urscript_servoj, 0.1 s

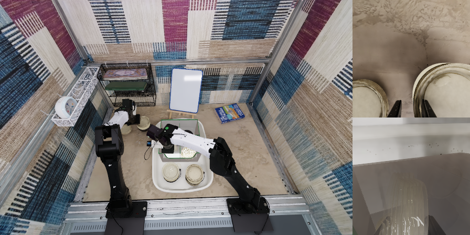R joints 59 134 125 -71 19 -30, 304 89 101, 34 -3 -94, 94 -5 34, 36. L joints 3 123 97 -34 2 3, 527 328 71, 47 -1 -88, -1 -100 0, 25. Camera -138 43 891, 64 0 -77, -3 -100 -2
servoj([1.0265, 2.3358, 2.1770, -1.2402, 0.3240, -0.5180]) # right
rq_move(156) # right
servoj([0.0529, 2.1527, 1.6859, -0.5931, 0.0280, 0.0491]) # left
rq_move(186) # left

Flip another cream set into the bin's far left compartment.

servoj([1.0073, 2.3730, 2.1935, -1.2419, 0.2998, -0.5449]) # right
rq_move(192) # right
servoj([0.0463, 2.1738, 1.6975, -0.5709, 0.0226, 0.0347]) # left
rq_move(185) # left
